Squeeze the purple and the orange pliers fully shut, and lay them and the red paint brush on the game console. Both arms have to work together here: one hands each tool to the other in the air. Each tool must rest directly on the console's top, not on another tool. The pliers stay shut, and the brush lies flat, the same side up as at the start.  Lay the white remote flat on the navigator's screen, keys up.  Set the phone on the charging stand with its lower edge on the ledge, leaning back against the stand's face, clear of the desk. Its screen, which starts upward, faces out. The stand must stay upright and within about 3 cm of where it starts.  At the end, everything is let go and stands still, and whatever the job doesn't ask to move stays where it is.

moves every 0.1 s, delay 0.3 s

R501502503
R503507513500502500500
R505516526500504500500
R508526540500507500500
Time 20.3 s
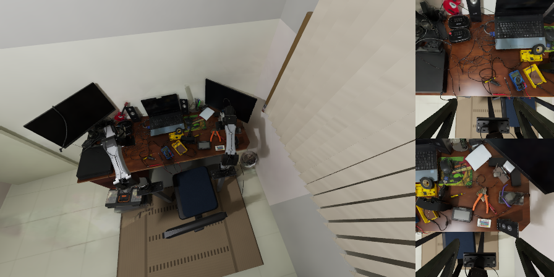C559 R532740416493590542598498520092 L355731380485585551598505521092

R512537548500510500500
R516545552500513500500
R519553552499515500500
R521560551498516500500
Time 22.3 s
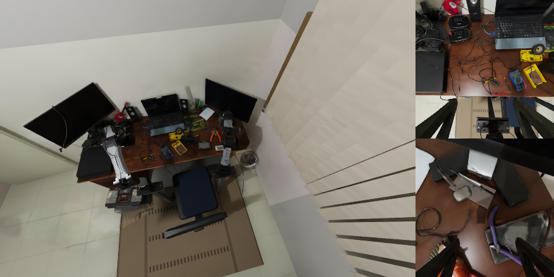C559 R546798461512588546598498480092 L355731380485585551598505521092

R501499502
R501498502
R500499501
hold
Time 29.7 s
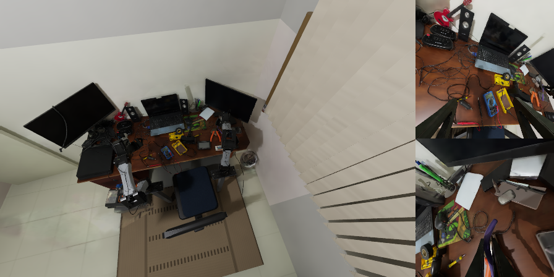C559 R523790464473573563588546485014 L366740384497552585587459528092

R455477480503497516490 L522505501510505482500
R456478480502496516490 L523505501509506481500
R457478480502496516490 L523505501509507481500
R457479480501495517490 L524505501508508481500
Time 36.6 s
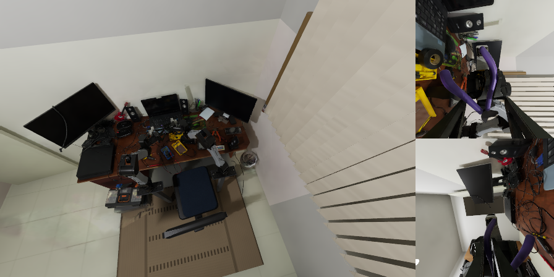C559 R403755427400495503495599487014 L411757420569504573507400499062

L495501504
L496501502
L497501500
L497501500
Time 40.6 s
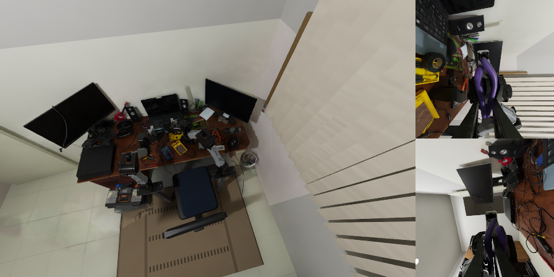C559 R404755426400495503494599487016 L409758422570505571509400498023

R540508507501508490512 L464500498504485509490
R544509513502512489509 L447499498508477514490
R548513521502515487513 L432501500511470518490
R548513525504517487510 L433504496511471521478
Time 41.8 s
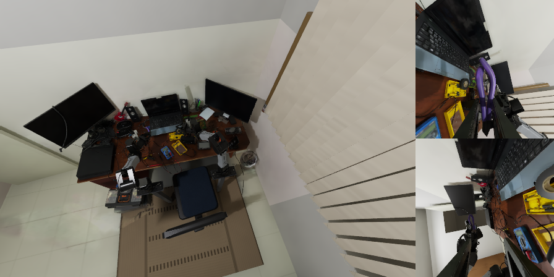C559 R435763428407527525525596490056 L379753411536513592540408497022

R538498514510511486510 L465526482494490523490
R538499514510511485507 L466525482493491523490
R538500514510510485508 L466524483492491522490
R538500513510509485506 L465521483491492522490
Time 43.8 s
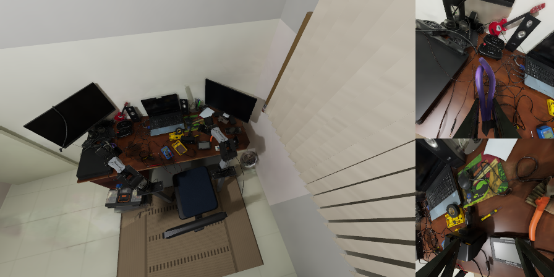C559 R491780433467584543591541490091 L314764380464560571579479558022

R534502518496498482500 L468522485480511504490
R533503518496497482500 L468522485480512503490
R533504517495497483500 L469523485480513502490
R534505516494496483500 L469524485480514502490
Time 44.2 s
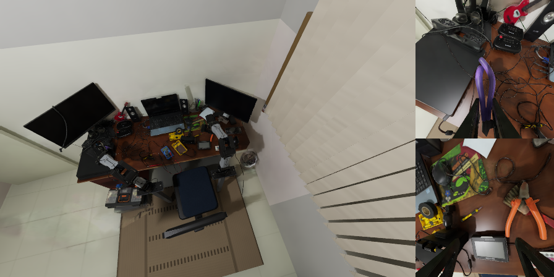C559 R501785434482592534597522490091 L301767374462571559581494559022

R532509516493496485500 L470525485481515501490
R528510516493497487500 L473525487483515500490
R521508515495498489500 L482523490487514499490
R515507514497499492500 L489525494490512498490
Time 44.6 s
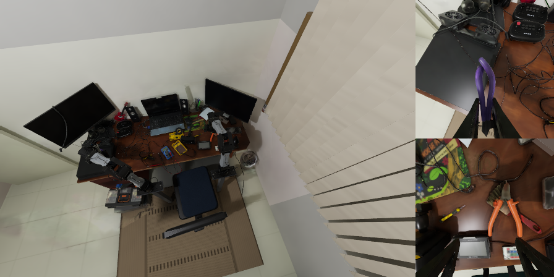C559 R511788435496597522600505494091 L288770369464580547584507554022

R512505513499500494500 L495527496492511498490
R511505512499501495500 L498529497493510497490
R510505511499501495500 L499529498494509496490
R509503512500501496500 L499526499495508496490
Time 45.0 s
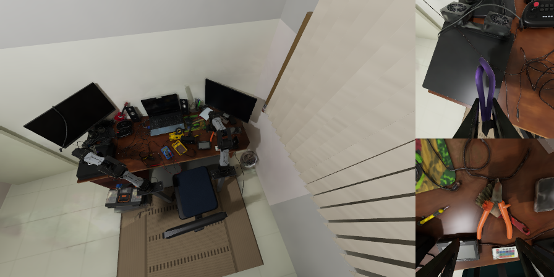C559 R516793437504599513600496498091 L280773366465584540587515546022

R509502511500502496500 L501524501496507496490
R508502511500502497500 L503523501497506496490
R508502511500503497500 L505524502498506496490
R507503511501503497500 L506526502498506496490
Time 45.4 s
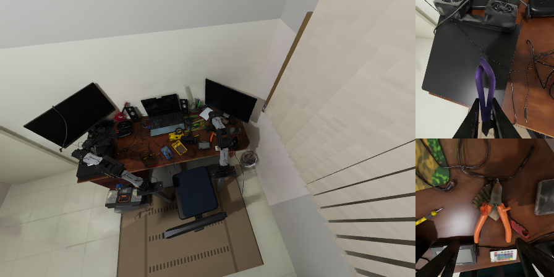C559 R517796437506599510600494500091 L278778364466586538589516542022

R507501510501503497500 L509527501498506494490
R507499509501503497500 L512529500497505493490
R507498509502502497500 L513529499497505492490
R506497510502502498500 L514529499497505492490
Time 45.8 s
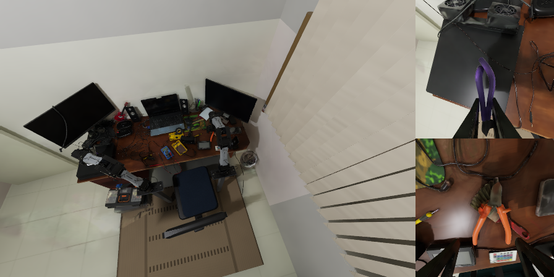C559 R517798438507599508600493500091 L276777365463585538589519542022

R506497509502503498500 L514529499497505492490
R506497510502503498500 L514529500497505492490
R505498508502502498500 L512525500498505492490
R504499505 L509515501499504495490
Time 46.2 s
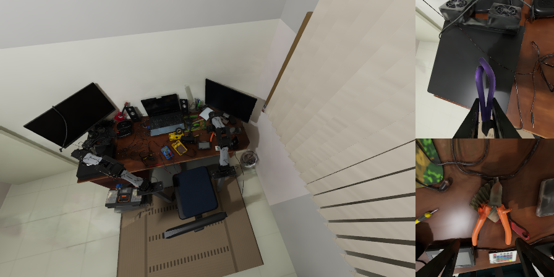C559 R517798438507599508600493500091 L275778365463585538589520541022

R502499502 L506505502500502498490
L503500502
L502499502
L501498502
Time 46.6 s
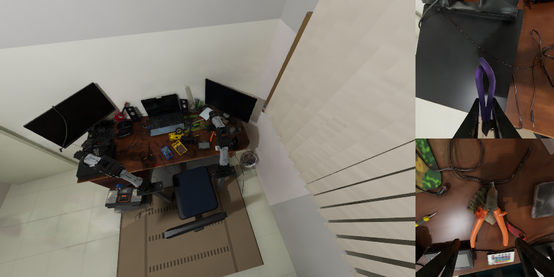C559 R519797439509599509600491499091 L278785364470588537591515538022

L501498501
L501498501
L501498501
hold
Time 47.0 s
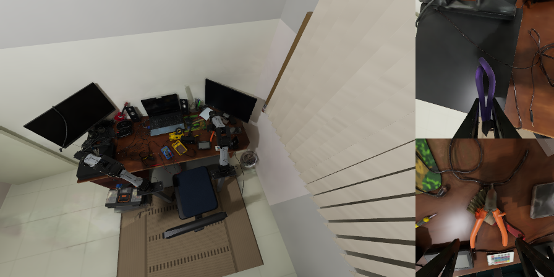C559 R519797440509599509600491499091 L279785364471588537592514537022

L500498500
L500498500
L500498500
L500498500
L500498500
L499498500
L499497500
L499497500
L499497500
L499497500
R502506498498501500500 L500499500504501500490
R503511497497501500500 L500501500507502501490
R505518496495502500500 L503505502512503501490
R504521496494502500500 L504506500515504500490
R503521496494501500500 L505505500514504499490
R501518496495501501500 L504506502510504498490
R500514498497500501500 L503506503506504498490
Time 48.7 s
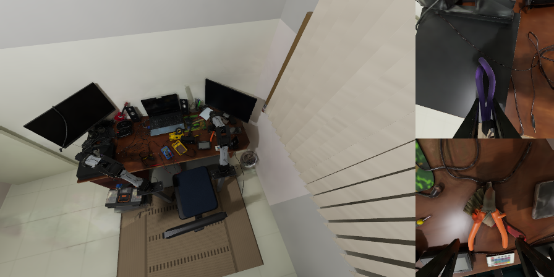C559 R520800439510599506599490498091 L279787365470585543592513538022

R500511499497500501500 L502507503504504499490
R499511499 L501511501502503498490
R499508500 L501512499501502498490
R499507500499500501500 L500515498500502497490
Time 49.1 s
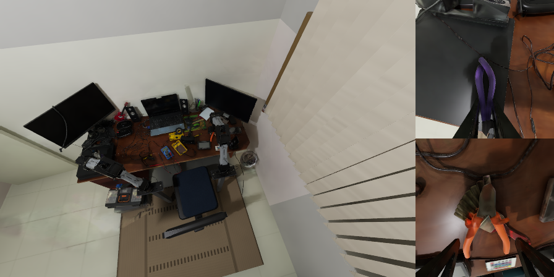C559 R521805438511599500599489497091 L280789365472581552592508538022

R499509500498500501500 L500518498500502496490
R499509501 L500519498500502496490
R499506501 L500518498500502496490
R499502502 L500516498499501497490
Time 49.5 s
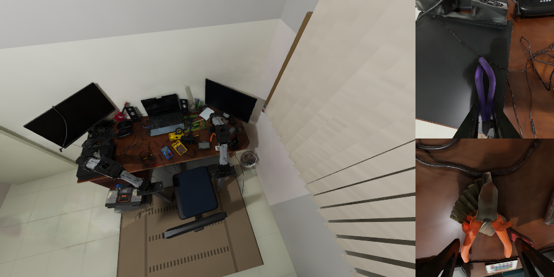C559 R521808438512599498599488497091 L280789365472580553593508537022

R498500502 L500514498499501497490
R498500502 L500514498500501497490
R498500502 L500514498500501497490
R498500502 L500511499
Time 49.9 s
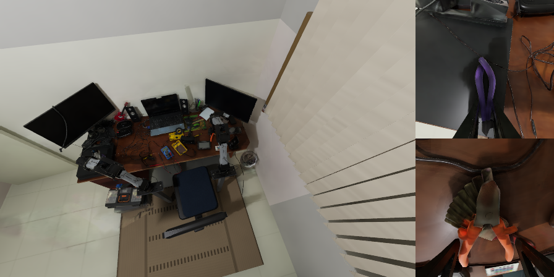C559 R522810437512599496599488497091 L280790365473580553593507537022

L500506500
L500502501
hold
hold
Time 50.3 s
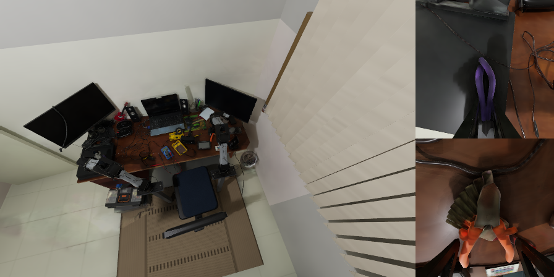C559 R521810438512599496599488497091 L280793365476581553593504536022

hold
hold
R501500500500500500460 L500501499499500500514
R501500500500500500460 L500500499499500500514
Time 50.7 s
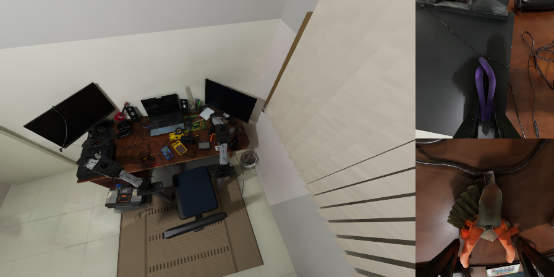C559 R521810438511599496599489497091 L280793365476581553593504536022

R501500500500500500460 L500500499500500500512
R501500499500500499460
R502500499500500499460
R502500499500500499460
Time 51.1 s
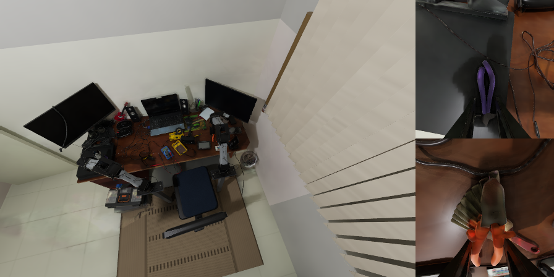C559 R521810438510599497599490497050 L280793365476581553593504536034

R502500499500500499460
hold
hold
hold
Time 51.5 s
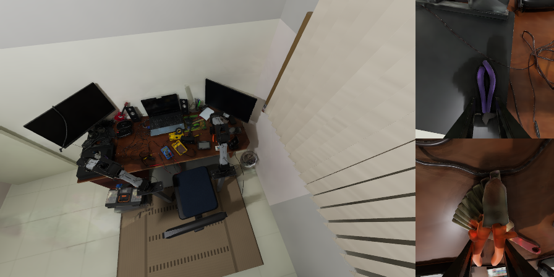C559 R521810438510599497599490497047 L280793365476581553593504536034

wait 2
R501495499501500499490 L500494500500500502500
R501489500503500499490 L500487500501500503500
R500476500506500500490 L500473500502500507500
R500464500510500501490 L500460501503500510500
R493453500515501505490 L508449503507497511500
R487450499517502508490 L515447506511495509500
R476456497517502512490 L528457510516492503509
R468464493515503516490 L535468514519491497509
R458472490512503520490 L543476516521491492509
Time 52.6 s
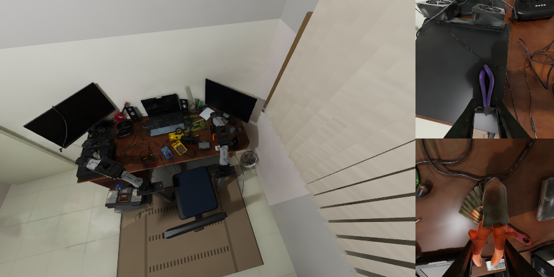C559 R521801439509599507600491496047 L281785365469577556592510537034

R451476488510502523490 L545477519522491490505
R449477488509501525490 L546476519523492488508
R448476487508501525490 L545476519524493487506
R448475486507500526490 L545477518524495486508
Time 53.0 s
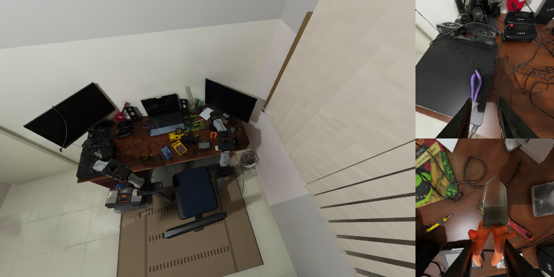C559 R515791440498597525600504492047 L290777367463566565589504546046

R448474486506499526490 L546479518523497485506
R449474485504498527490 L547479518522499485507
R449475485502497527490 L547480518522501484505
R448475484501495527490 L547481518521503483507
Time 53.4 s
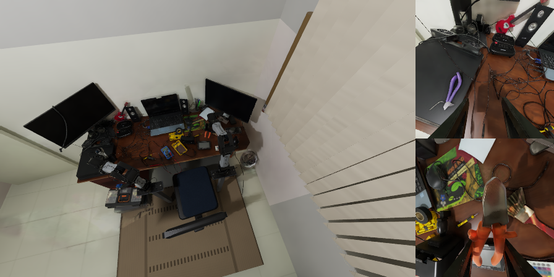C559 R501786439479591536596525491047 L303771371463553577585486551056

R448475483500494526490 L547483517520504481505
R448475482498493526490 L548485517518506480505
R449475482497492525490 L548485516517508479500
R449475482496491525490 L548486515516509478505
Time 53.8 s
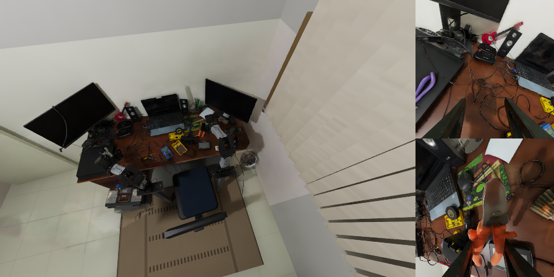C559 R488781438459582541588547494047 L316766376470539587583466544065

R449477481495490524490 L549488514515511478500
R449480479493488523490 L550489513512512477500
R449485478491487522490 L550491512510514475500
R449489478489486521490 L549491511508515475500
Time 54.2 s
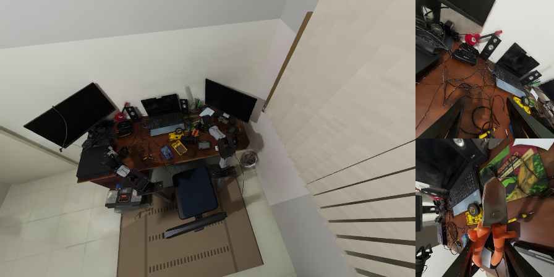C559 R474775438441570541576565499047 L330763381483526595579446529071

R449490478489485520490 L548493510506516475500
R449488478489484520490 L548494510504517475500
R449484478489483520490 L547494509502517475500
R450481478489482519490 L544497509499518475500
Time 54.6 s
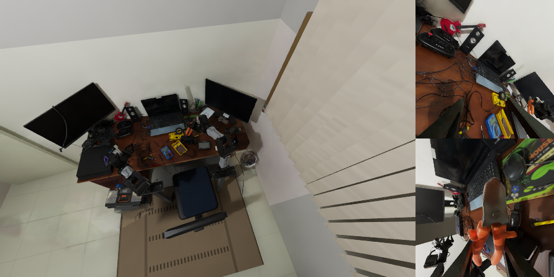C559 R460771435425558533562579502047 L344761386501516599569428511071

R449477478490482519490 L542500509497518475500
R448474479491481518490 L541501508495518475500
R449475479491480518490 L541501508493519476500
R450477479491479517490 L540500507491519477500
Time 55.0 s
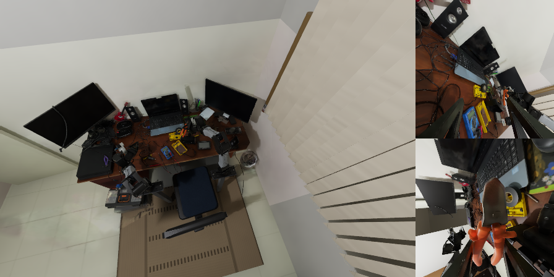C559 R446771431414547520548588500047 L358759391523509597553415495071

R452479479491479515490 L540499508491519478500
R452480478492478514490 L539495508491519480500
R452479478493477514490 L538494509490520481500
R454479477494476514490 L538491512490519483500
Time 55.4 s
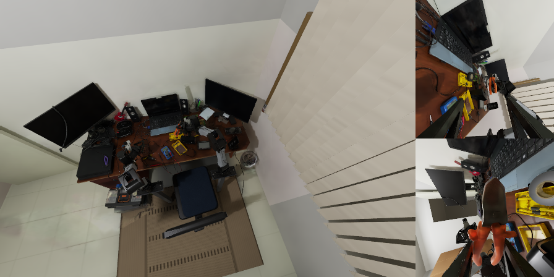C559 R431768429406533504533594499047 L371761394544506590532406491071

R458481477495477513490 L535488515492517486500
R470484478496481509490 L526488512494512490500
R475485479497482507490 L520489513495508493500
R478484482499484507490 L518489514498505495500
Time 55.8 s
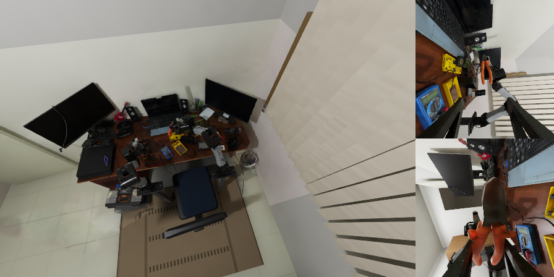C559 R417765427403520487520598499047 L384762397563505578512401496071

R479484484501485508490 L517489515500503497500
R481487483501486506490 L513490514499501497500
R484489483500487505490 L509490514
R489489485501489504490 L505489512
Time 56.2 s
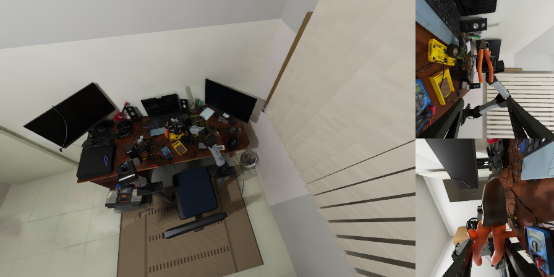C559 R410763424404513476514599499047 L392762400571504570505400500071

R490488486501490504490 L504489512502499500500
R489488486502490504490 L504489513
R487489486502490505490 L506489514
R487490485502490505490 L507490513
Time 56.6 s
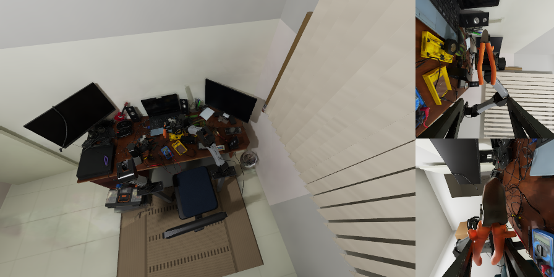C559 R406763423405510470511599499047 L395763402573504568503400503071

R489491485501490503490 L505490513502498500500
R492491486501491502490 L502490511502497500500
R494490487502493502490 L500490510502497500500
R495491488502493502490 L500489508502498500500
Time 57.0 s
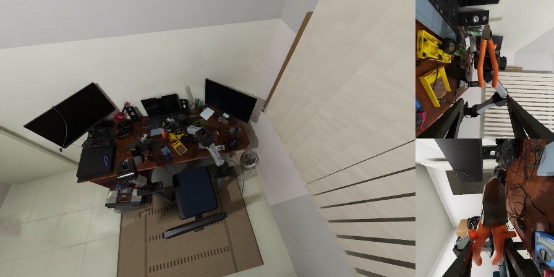C559 R404762423406507467508600500047 L397762403574504567503400503071

R495492488501494502490 L501489508
R495492488501494502490 L501489508
R496493489501495502490 L501489507
R497495493501496501490 L500492505
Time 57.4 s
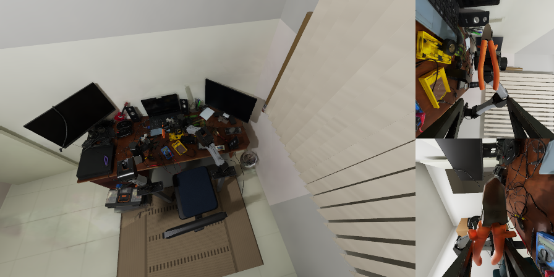C559 R403762422406507465507600500047 L397763404573504568503400503071

R499498498 L500495503
L500496502
R500502501 L500497501
R500502502 L500498500
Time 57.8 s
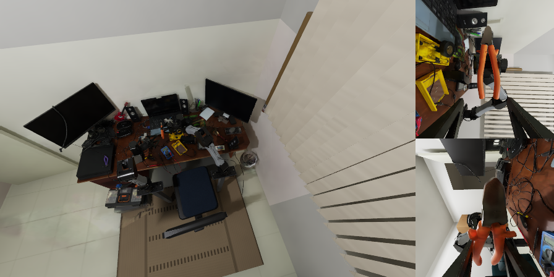C559 R402760419408505460505600501047 L397761406573503569503400502071

R501501502
R500500502
R500500501
hold
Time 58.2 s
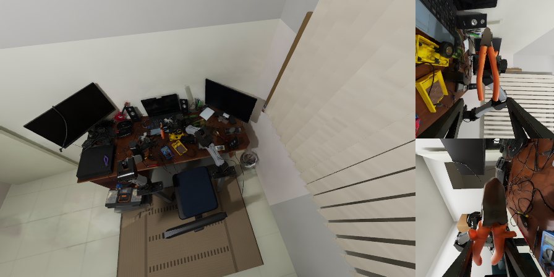C559 R402760419409506460506600501047 L397760406572503569503400502071

hold
L502497504499502501500
L503496508497503502500
L508493513498504504500
L510493514501504505500
L511493514503504505500
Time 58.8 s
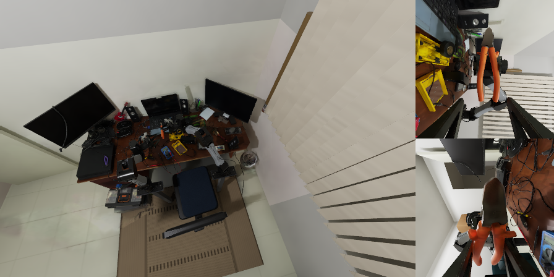C559 R402760419409506460506600501047 L397761407573505568502400506071

L509499512502502504500
L507505511
L506509509
L505509509
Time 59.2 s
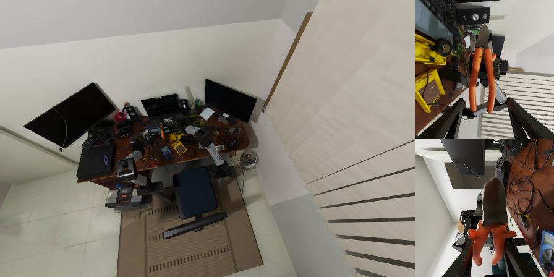C559 R402760419409506460506600501047 L401757411576508564505400507071

L503508507
L503507508
L504507508
L504507507
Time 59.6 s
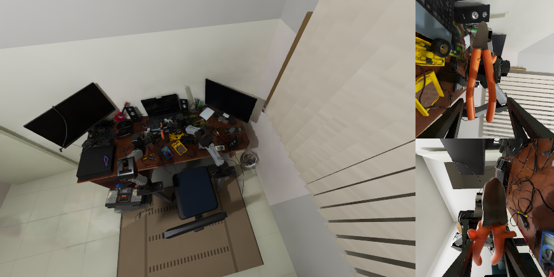C559 R402760419409506460506600501047 L403757413576509564506400507071

L501507506
L499506505
L499506504
L499506503
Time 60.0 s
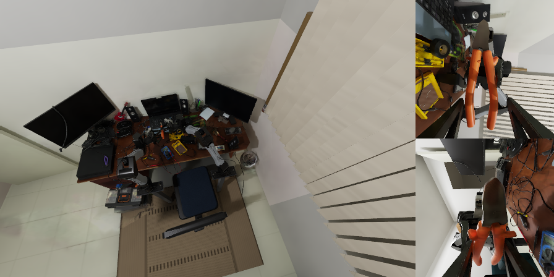C559 R402760419409506460506600501047 L405758415576510564506400507071

L499506503
L500505502
L500502501
hold
